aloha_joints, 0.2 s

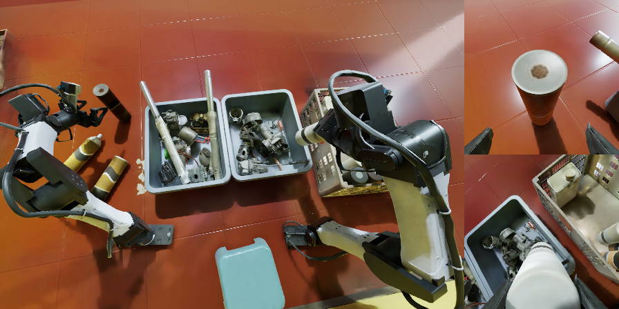R joints 26 77 109 -91 26 55, 261 -260 370, 62 -18 -76, -50 -84 -21, 57. L joints 39 110 83 -22 48 41, 449 516 174, 81 -30 -51, -34 -94 0, 88. Camera 6 4 818, 37 -2 -93, 1 -100 2
[0.681, 1.913, 1.441, -0.390, 0.843, 0.707, 0.95, 0.459, 1.344, 1.899, -1.580, 0.455, 0.954, 0.62]

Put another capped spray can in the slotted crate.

[0.680, 1.913, 1.442, -0.390, 0.843, 0.707, 0.96, 0.307, 1.360, 1.968, -1.569, 0.425, 0.922, 0.17]
